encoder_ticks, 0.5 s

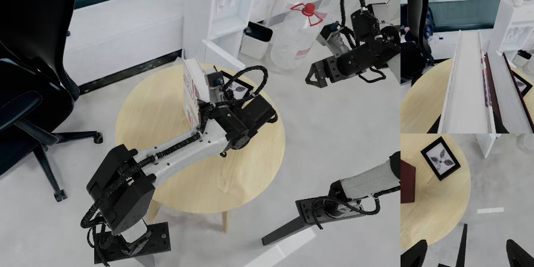R joints 3 85 98 -79 -6 -10, 318 -275 286, 40 12 -91, 26 -97 -2, 94. L joints -62 91 76 -45 -60 -57, 295 63 250, 88 18 -43, 21 -98 1, 40. Camera -136 211 879, 46 -16 -87, -18 -98 8
2084,3014,3163,1148,1978,1929,94,1342,3084,2908,1541,1364,1401,40

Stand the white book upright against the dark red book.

2084,3014,3163,1148,1978,1929,94,1329,3142,2929,1536,1345,1372,0
